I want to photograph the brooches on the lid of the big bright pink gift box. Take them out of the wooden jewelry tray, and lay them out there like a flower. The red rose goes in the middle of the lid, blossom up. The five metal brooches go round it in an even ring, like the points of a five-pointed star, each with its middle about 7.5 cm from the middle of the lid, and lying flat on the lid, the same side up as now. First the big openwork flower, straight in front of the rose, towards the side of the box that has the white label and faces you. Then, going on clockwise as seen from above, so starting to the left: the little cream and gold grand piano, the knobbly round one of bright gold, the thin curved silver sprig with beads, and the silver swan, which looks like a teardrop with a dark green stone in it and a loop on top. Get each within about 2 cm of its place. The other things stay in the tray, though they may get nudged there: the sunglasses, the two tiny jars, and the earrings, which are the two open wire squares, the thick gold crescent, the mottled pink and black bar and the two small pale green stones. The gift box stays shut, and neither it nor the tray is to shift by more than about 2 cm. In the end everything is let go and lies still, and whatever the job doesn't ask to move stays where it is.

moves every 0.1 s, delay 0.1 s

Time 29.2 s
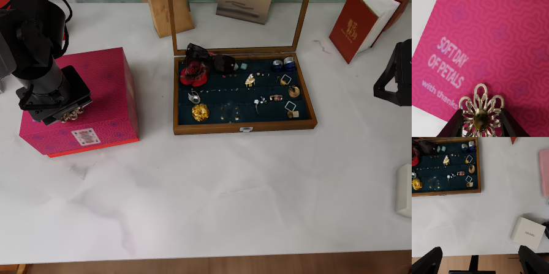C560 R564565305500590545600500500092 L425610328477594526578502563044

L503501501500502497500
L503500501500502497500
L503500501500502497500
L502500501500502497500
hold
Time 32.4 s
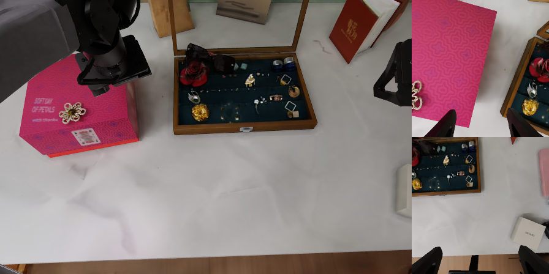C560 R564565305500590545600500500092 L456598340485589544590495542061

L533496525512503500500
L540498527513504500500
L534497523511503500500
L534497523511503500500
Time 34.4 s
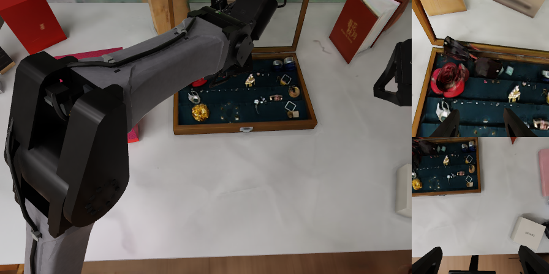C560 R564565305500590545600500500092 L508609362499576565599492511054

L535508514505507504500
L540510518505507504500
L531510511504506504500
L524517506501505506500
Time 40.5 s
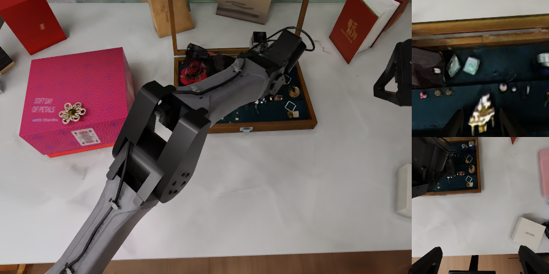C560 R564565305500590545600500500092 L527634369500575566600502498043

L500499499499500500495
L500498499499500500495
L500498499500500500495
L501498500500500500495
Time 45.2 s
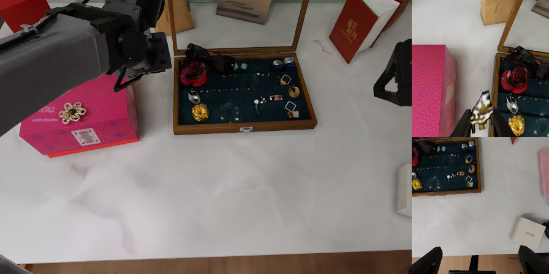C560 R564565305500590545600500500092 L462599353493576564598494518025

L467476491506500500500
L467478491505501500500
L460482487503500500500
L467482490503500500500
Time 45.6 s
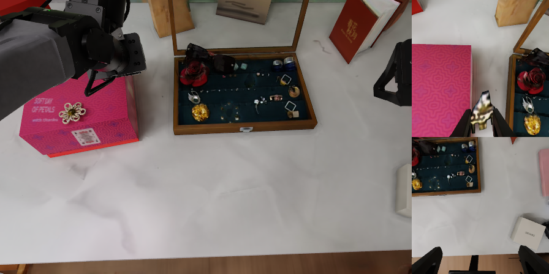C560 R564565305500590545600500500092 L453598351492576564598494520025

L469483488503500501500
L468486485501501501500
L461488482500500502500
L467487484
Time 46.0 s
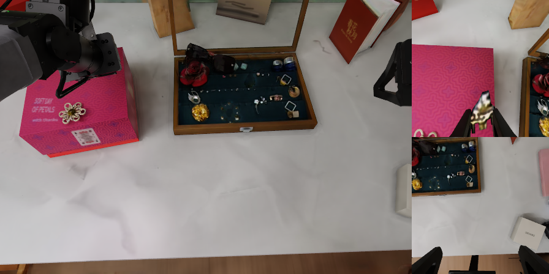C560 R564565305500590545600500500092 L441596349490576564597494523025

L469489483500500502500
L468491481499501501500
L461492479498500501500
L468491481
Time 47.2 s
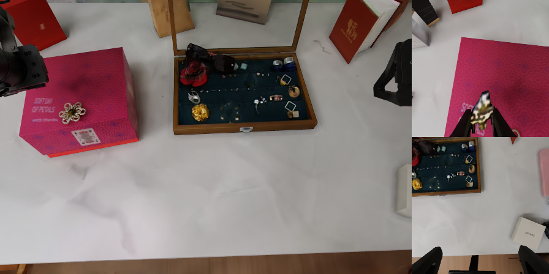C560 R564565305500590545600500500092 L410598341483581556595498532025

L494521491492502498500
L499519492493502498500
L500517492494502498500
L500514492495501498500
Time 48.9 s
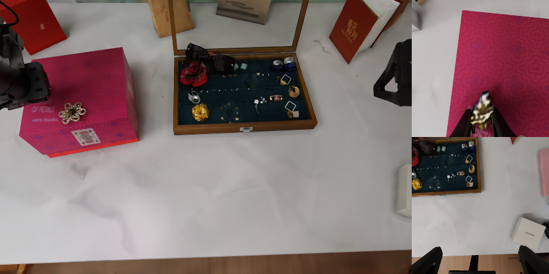C560 R564565305500590545600500500092 L407609338486587547595499531025

hold
hold
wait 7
L500499500500500500518
L500499500500500500518
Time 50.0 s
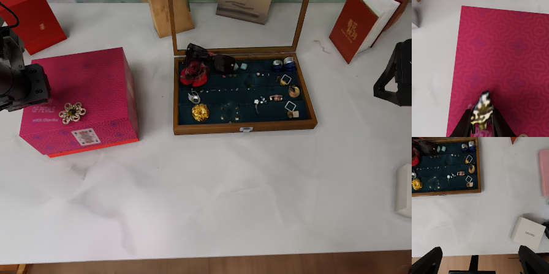C560 R564565305500590545600500500092 L407610338486588546595499530029

L500498500501500500510
L499497502
L499497502
L499497502
L497487508504500502500
L495477515507500502500
L500462515509500503500
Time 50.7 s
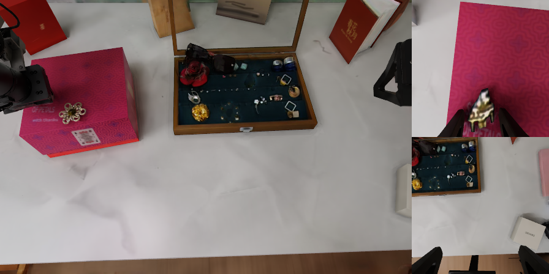C560 R564565305500590545600500500092 L408610337487588545595499530042

L506448514510500503500
L521453508508501502500
L534461504507501502500
L544472502505501501500
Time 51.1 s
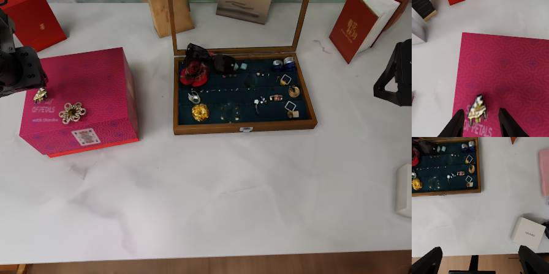C560 R564565305500590545600500500092 L410599341486584553596498528042

L531481501503499501500
L527489500503497501500
L529493501504497501500
L535494501505497501500
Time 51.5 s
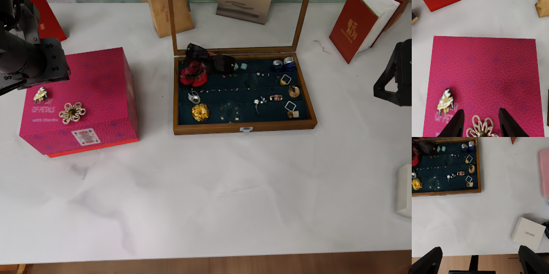C560 R564565305500590545600500500092 L423595342490583555597497523042

L531496501505497501500
L529496504506496501507
L529495506507496501507
L535494507509496501500
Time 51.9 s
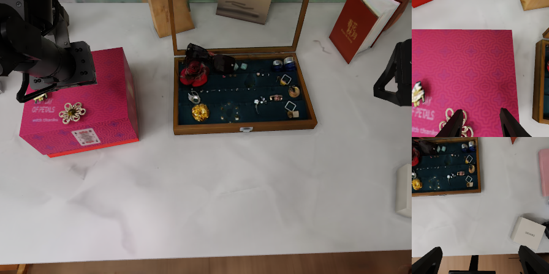C560 R564565305500590545600500500092 L436597341492583555598497519047

L529492507509497500500
L529493507509496500500
L529493508509495499500
L535495509509496499500
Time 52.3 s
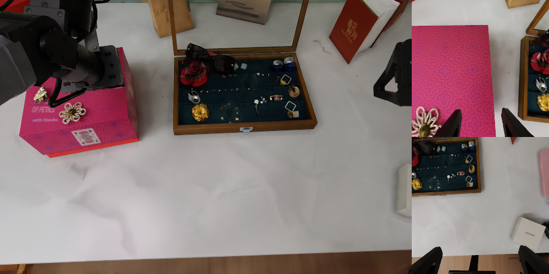C560 R564565305500590545600500500092 L448598341494581558598495517049

L530497508508496499500
L529502509507496499507
L529508509506495499507
L534513510505496500500
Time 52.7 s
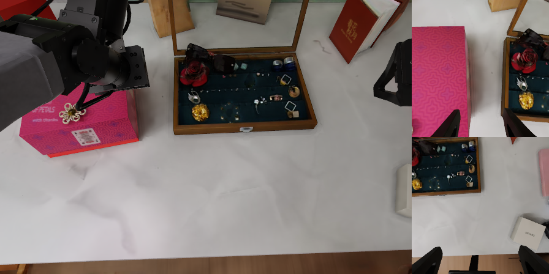C560 R564565305500590545600500500092 L459597341497579561599493514054

L529515509504497500500
L528520510503496500500
L529520510503496500500
L535523511503497500500
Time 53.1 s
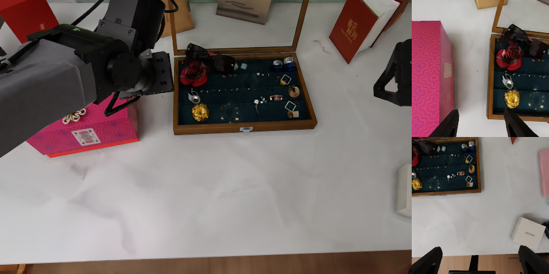C560 R564565305500590545600500500092 L470600341500578562599491511055

L530519509503497500500
L530518510502497500505
L530518512501496501505
L536521513500497502500
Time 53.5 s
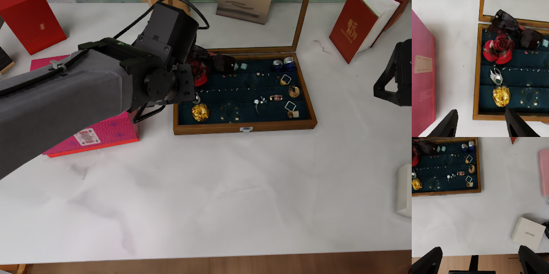C560 R564565305500590545600500500092 L480607341501580560599492509059

L531516512501497501500
L523518510500497502500
L516519509499496503500
L515521510499496503500
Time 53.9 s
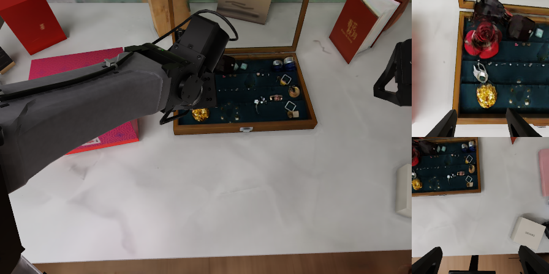C560 R564565305500590545600500500092 L490614342502582557599492507060

L512521507498497504500
L508520504498497504500
L505517504499496504500
L503516504499496504500
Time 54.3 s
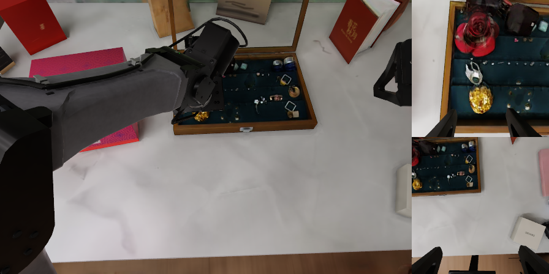C560 R564565305500590545600500500092 L493619343501584554600494507060

L503515504499496504500
L502515504499497504500
L501512503500497504500
L501512503499497504500
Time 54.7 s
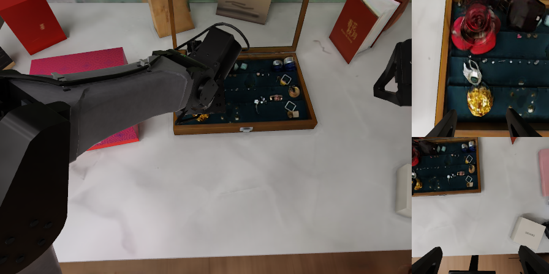C560 R564565305500590545600500500092 L494622343500585553600495508060

L501513503499497504500
L501514503499497504500
L500513502499497504500
L500510502500497504500
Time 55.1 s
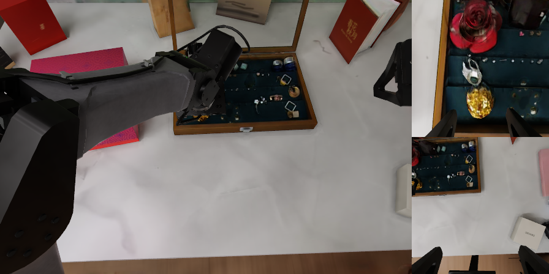C560 R564565305500590545600500500092 L494624343500586552600496508060

L500508502500497503500
L500507502500497503500
L500507502500497503500
L500507502500497503500
L500507502500497503500
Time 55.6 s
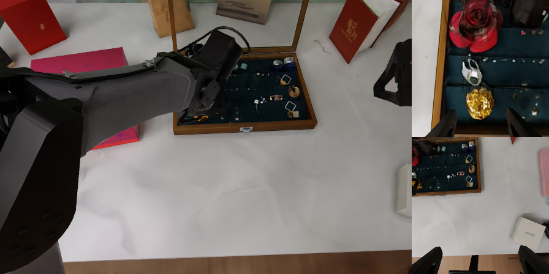C560 R564565305500590545600500500092 L494625343499586551600496508060

L499504501501498503500
hold
hold
hold
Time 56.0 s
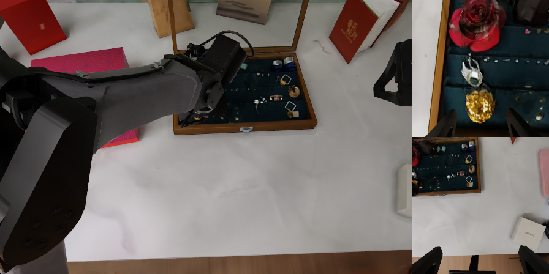C560 R564565305500590545600500500092 L494626344496586552599499510060

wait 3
L501506500
L500511501
L500514501
L500516501
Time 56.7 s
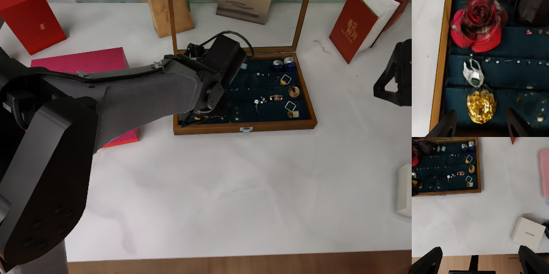C560 R564565305500590545600500500092 L494627344495585552599499511060

L500515501
L499516500
L499516500
L499517499
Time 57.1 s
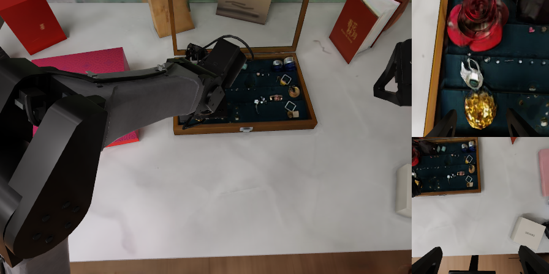C560 R564565305500590545600500500092 L494629344495585552599499510060

L499516500
L499513500
L499510500
L499509499
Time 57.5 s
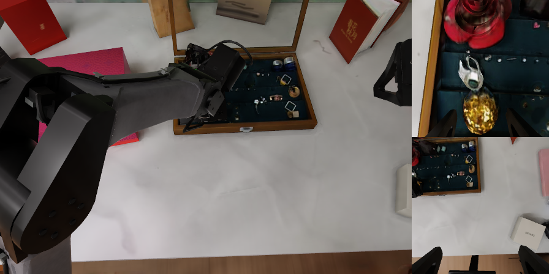C560 R564565305500590545600500500092 L494631344495585552599499510060

L499508499
L499507499
L500504500
hold
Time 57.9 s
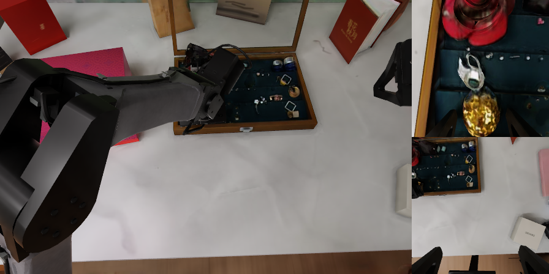C560 R564565305500590545600500500092 L494633344495585552599499510060

hold
hold
hold
hold
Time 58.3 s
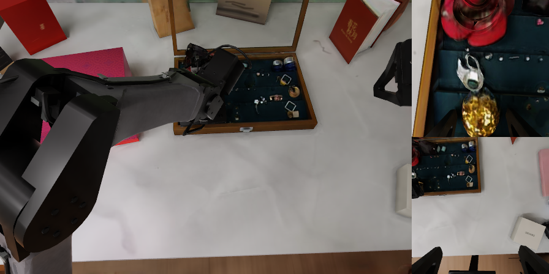C560 R564565305500590545600500500092 L494633344496585552599499510060

L499500499499501500495
L500500499499501500495
L500500499499501500495
L501500499499501500495
L500500499499501500495
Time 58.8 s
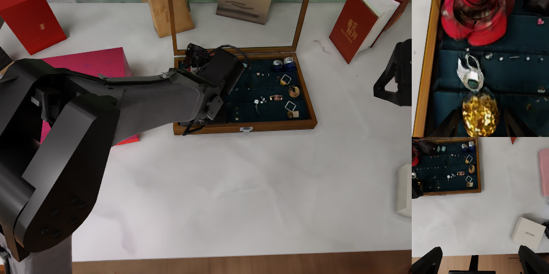C560 R564565305500590545600500500092 L494633344495585552599499510054

L501500499499501500495
L501500499499501500495
L501500499499501500495
L501500499499501500495
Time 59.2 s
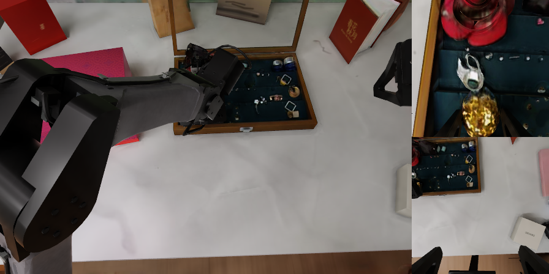C560 R564565305500590545600500500092 L494633344496585552599499510045

L501500499499501500495
L501500499500500500495
L500500499500500500495
L500500500500500500495
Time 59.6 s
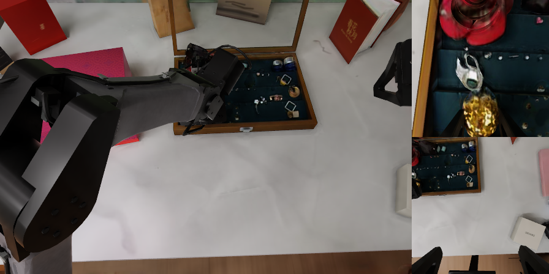C560 R564565305500590545600500500092 L494634344496585552600499510039

L499500500500500500495
L499500500500500500495
L500500500500500500508
hold
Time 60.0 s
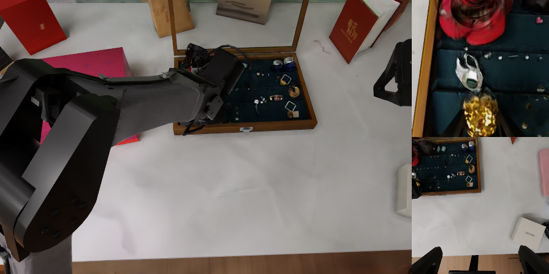C560 R564565305500590545600500500092 L494634344496585552600499510039

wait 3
L506488509503500498500
L513476518506500495500
L512459517506500495500
L509447515506500496500
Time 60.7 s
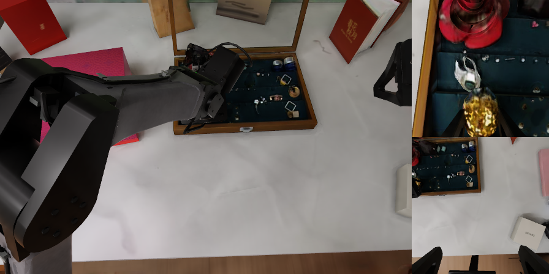C560 R564565305500590545600500500092 L495631346497585553600497509039

L494438508501499498500
L482427505499498499500
L462422506499497498500
L466436504501497497500
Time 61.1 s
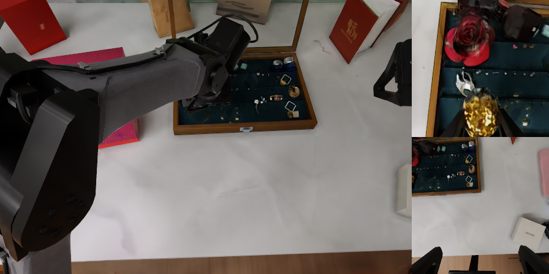C560 R564565305500590545600500500092 L495619349498585552599497510039

L456443501501497498500
L459455500
L459458502502500497500
L457454505505500496500
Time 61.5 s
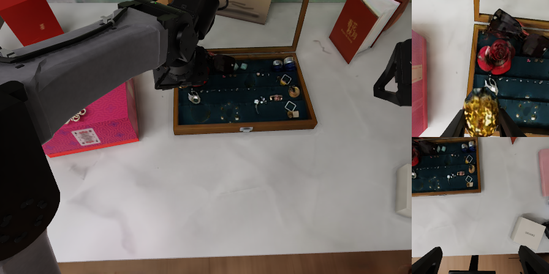C560 R564565305500590545600500500092 L482609351496587549599497514039

L470457505506500496500
L471460504506501497500
L470464503505501498500
L464463505506501498500
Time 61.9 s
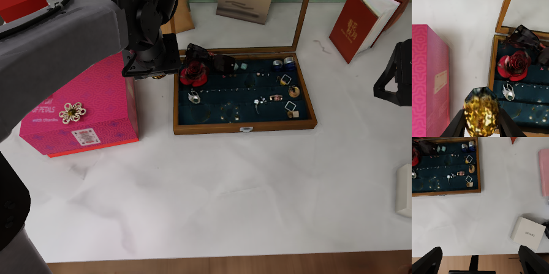C560 R564565305500590545600500500092 L469603352496587549599496516039

L468462505507500497500
L468462506508500498500
L468465505507501498500
L462467506507501498500
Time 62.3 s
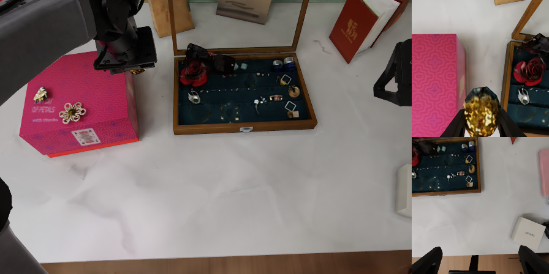C560 R564565305500590545600500500092 L458601354495587548598496518039

L468468506507500498500
L467468506507500499500
L468468506506501499500
L463469508505501500500
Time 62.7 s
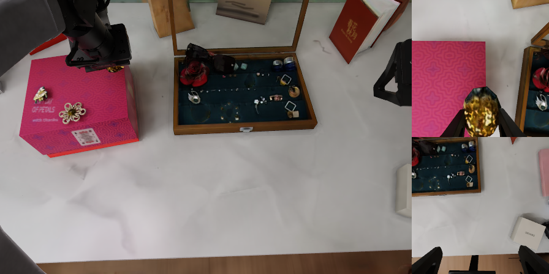C560 R564565305500590545600500500092 L447601355494588547598496520039

L468471507505501500500
L468477507503501500500
L467485506501501500500
L462489508499501500500
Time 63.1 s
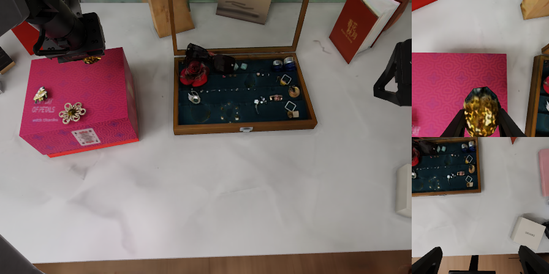C560 R564565305500590545600500500092 L434595356493587549598496521039

L468494507
L469500506497501500500
L469502505496501500500
L463502508496501500500
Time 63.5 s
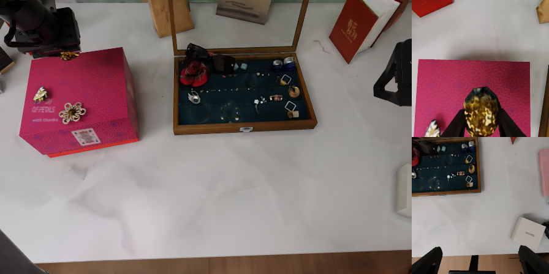C560 R564565305500590545600500500092 L423595358491589545597498523039

L469501506
L476508503496500499500
L485513502495501498500
L487514504495501498500
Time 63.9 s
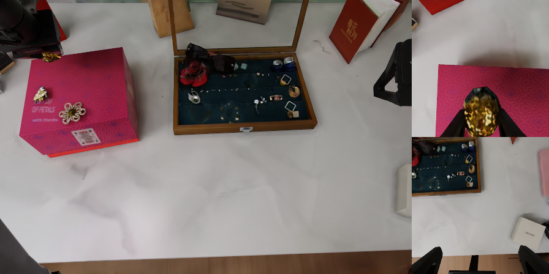C560 R564565305500590545600500500092 L413599359490591540597500525039

L490513503496501498500
L491510501497500498500
L494506502
L497504503500500498500
